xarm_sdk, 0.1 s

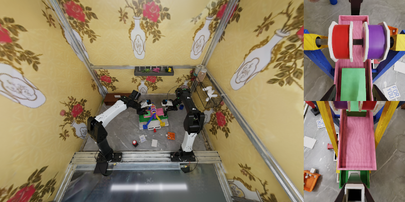R 343 -187 213, -6 61 -79, 99 14 3, 22. L 318 -1 227, 9 -63 -77, -99 -15 0, 52. Camera -134 -53 893, 65 0 -76, 0 -100 -1
right.set_servo_cartesian([342.9, -187.2, 213.1, 177.7, -37.5, 99.6])
right.set_gripper_position(199)
left.set_servo_cartesian([317.9, -0.5, 227.3, 179.7, -39.5, -81.0])
left.set_gripper_position(468)

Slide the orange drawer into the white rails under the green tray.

right.set_servo_cartesian([347.8, -185.0, 190.8, 178.6, -36.9, 98.6])
right.set_gripper_position(0)
left.set_servo_cartesian([290.3, -4.8, 230.9, 180.4, -42.0, -82.0])
left.set_gripper_position(464)
